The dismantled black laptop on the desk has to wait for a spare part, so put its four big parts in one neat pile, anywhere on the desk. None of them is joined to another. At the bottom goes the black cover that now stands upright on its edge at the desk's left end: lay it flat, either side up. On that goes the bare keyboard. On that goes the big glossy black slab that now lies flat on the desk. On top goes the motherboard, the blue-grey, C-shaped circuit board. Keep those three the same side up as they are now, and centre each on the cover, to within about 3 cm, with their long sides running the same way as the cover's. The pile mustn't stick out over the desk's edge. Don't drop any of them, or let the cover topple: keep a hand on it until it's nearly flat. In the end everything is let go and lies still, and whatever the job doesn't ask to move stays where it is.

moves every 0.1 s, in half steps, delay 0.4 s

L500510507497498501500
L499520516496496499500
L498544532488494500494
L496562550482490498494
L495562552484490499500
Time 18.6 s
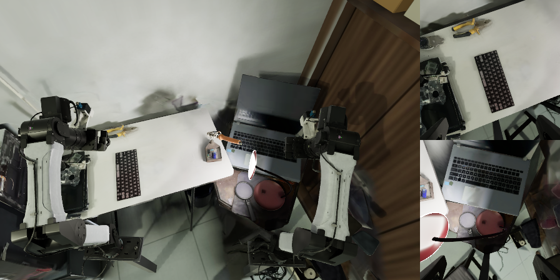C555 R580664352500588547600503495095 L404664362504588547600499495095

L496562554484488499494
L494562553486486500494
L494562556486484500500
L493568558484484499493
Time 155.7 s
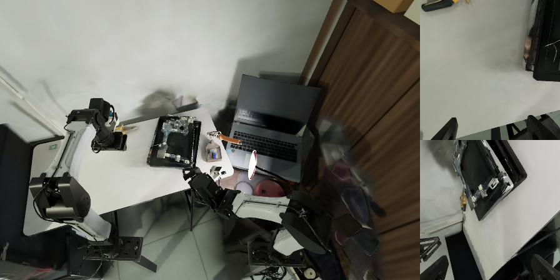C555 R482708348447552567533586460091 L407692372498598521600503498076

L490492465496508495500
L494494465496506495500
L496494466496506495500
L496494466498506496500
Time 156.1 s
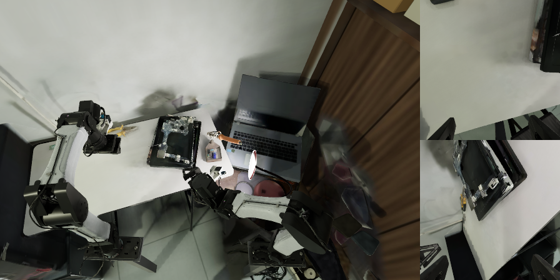C555 R482708348447552567533586460091 L403691369498598521600503497079

L496494466498504496500
L498496470496504495500
L502498475497504493500
L505498477497504493500
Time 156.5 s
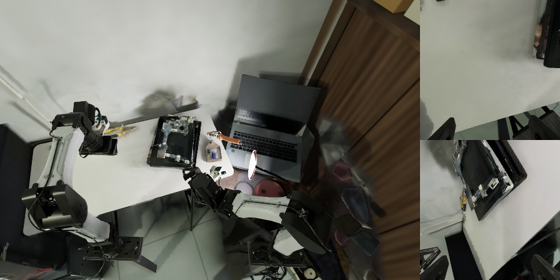C555 R482708348447552567533586460091 L401690367498598520600503496079

L506498480499504494500
L509498479499504494500
L508498481499504494500
L508498481499504494500
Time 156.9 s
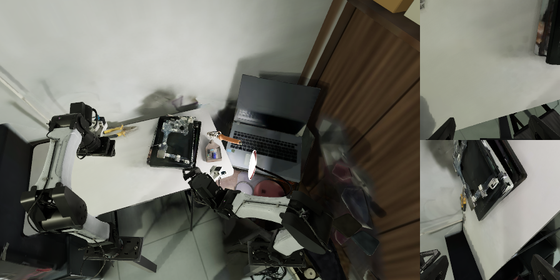C555 R482708348447552567533586460091 L400690366498598520600503496079

L508498481498504496500
L508498481498504496500
L508498481498504496500
L506498480498504496500
L506498480498504496500
L506498483
L505500484
L506500487
L504500486
L506500487
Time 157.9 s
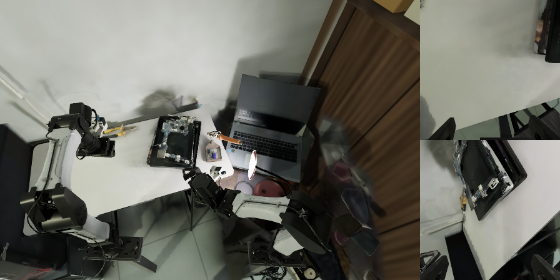C555 R482708348447552567533586460091 L400690365499598520600502495079

L506500487
L506500487
L506500487
L506500487
L503500488
L501500491
L501500496
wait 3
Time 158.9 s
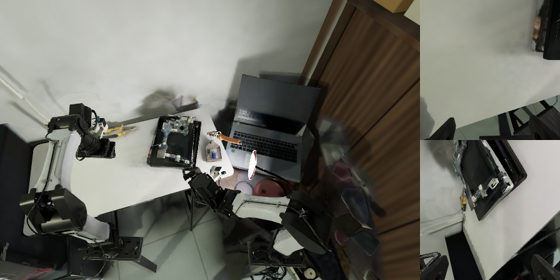C555 R482708348447552567533586460091 L401690364500598519600501494079

hold
hold
hold
hold
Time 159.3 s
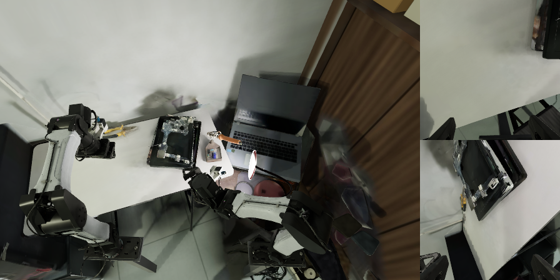C555 R482708348447552567533586460091 L401690364500598519600501494079

hold
hold
hold
hold
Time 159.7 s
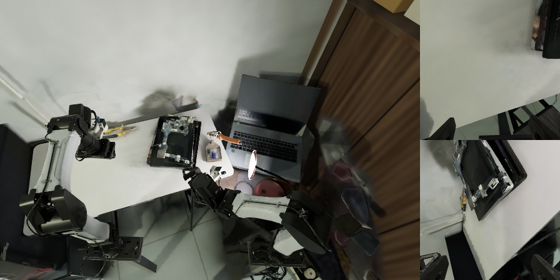C555 R482708348447552567533586460091 L401690363501598519600501494079

hold
hold
hold
hold
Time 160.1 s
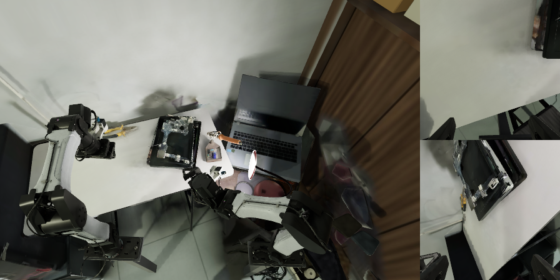C555 R482708348447552567533586460091 L401690363501598519600501494079

done
